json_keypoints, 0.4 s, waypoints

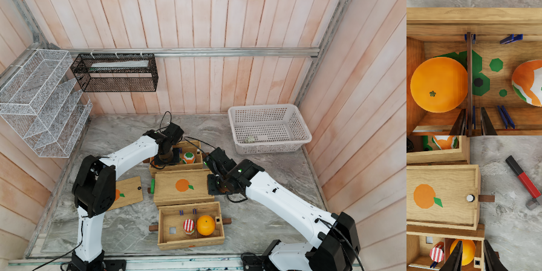R 231 -120 165, 35 18 -92, 9 -98 -16, 26. L 401 75 67, 28 0 -96, 8 -100 2, 15. Camera -119 -62 882, 63 -1 -77, -2 -100 0
{"right": {"points": [189.3, -141.3, 275.5, 228.8, -97.2, 168.7, 233.0, -142.0, 161.5]}, "left": {"points": [366.8, 74.9, 181.7, 402.0, 57.8, 66.9, 399.3, 92.8, 66.2]}}

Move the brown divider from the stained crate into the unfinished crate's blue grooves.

{"right": {"points": [189.3, -141.3, 275.5, 228.7, -96.7, 168.8, 233.1, -142.4, 161.4]}, "left": {"points": [366.2, 75.4, 181.2, 398.9, 67.1, 65.6, 397.3, 87.0, 65.4]}}
